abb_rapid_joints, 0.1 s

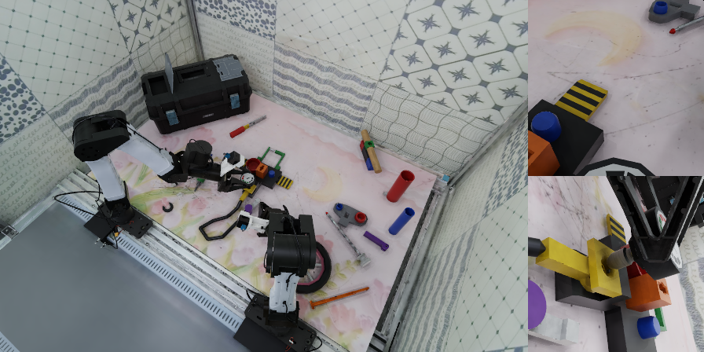R joints 29 101 8 76 -24 -68, 259 -80 65, 55 79 -28, 55 -9 83, 0. L joints -37 97 30 43 18 10, 304 14 92, 51 -78 -37, -84 -54 -1, 49. Camera -131 -339 964, 46 30 -84, 54 -84 0
T_ROB_R: MoveAbsJ [29.0,101.4,8.3,76.0,-24.4,-68.3], vmax, fine, tool0;
T_ROB_R: g_MoveTo 0.0;
T_ROB_L: MoveAbsJ [-36.7,96.7,30.2,43.2,18.0,9.6], vmax, fine, tool0;
T_ROB_L: g_MoveTo 49.0;

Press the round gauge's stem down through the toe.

T_ROB_L: MoveAbsJ [-36.8,97.8,30.2,45.0,18.4,9.4], vmax, fine, tool0;
T_ROB_L: g_MoveTo 5.8;
